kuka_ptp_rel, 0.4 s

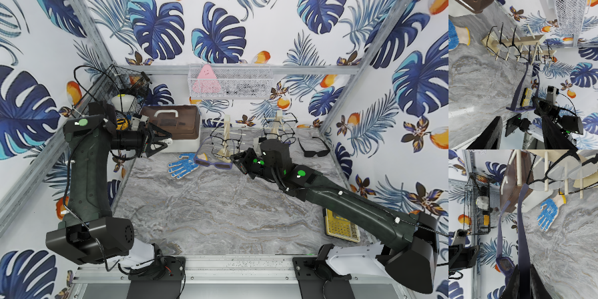R joints 45 81 67 -10 -5 75, 312 25 286, 58 70 -41, -9 -45 -89, 12. L joints 17 90 105 -82 57 -21, 337 257 356, 44 -74 -51, 17 -49 86, 47. Camera -53 61 794, 62 0 -78, 0 -100 0

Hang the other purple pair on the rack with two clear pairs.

R: PTP_REL {A1 -5.34, A2 3.55, A3 5.10, A4 -1.78, A5 -4.99, A6 -2.21}
R: GRIP(0.0)
L: GRIP(46.8)
